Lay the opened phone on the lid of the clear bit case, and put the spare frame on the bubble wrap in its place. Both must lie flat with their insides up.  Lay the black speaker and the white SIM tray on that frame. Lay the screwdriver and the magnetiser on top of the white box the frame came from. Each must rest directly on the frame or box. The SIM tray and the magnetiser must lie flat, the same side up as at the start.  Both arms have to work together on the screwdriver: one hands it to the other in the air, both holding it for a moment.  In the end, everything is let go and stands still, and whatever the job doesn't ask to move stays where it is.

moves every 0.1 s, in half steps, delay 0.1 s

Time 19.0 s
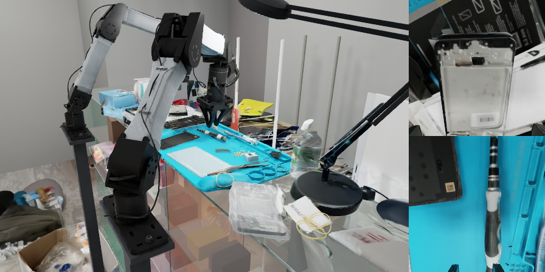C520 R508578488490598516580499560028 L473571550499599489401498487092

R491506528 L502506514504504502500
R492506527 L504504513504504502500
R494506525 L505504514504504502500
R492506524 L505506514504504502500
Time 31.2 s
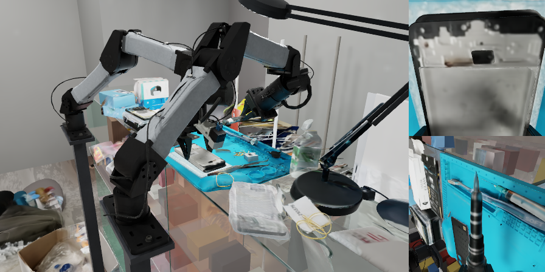C520 R532568481451565559540576449014 L497586447502600493418498443074

hold
hold
hold
L501500501500500500520
L501500501500500500520
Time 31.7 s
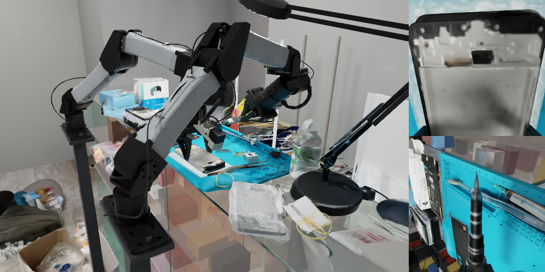C520 R532568481451565559540576449014 L497587447501600494418498443076

L500500500500500500513
hold
hold
hold
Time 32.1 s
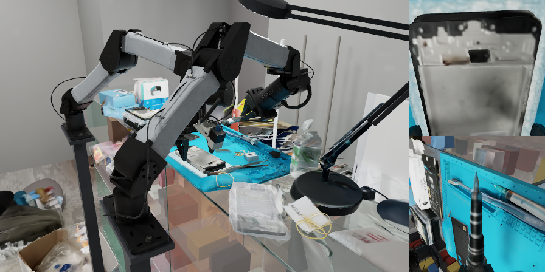C520 R532568481451565559540576449014 L497586446502600493418498444091

hold
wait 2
L509488497
L514472495
L516446496
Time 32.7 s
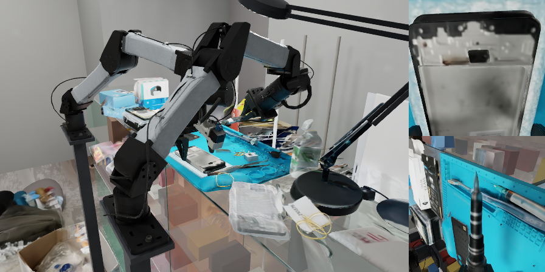C520 R532568481451565559540576449014 L497586447499600495418497443091

L517420500494498494500
L513414507485486487500
L505424514476474481500
L488432528474464484500
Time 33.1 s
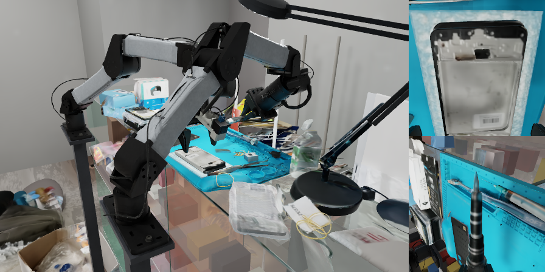C520 R532568481451565559540576449014 L498581446502600493419498442091

L484416535466458485500
L485414531462456484500
L482426528461456488500
L477438528461456491500
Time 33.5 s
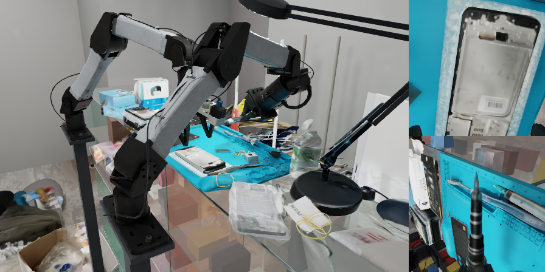C520 R532568481452565559540576449014 L496575452515597481433496426091

L475446526459458495500
L477446528458458496500
L478444526458458496500
L480444528456458498495
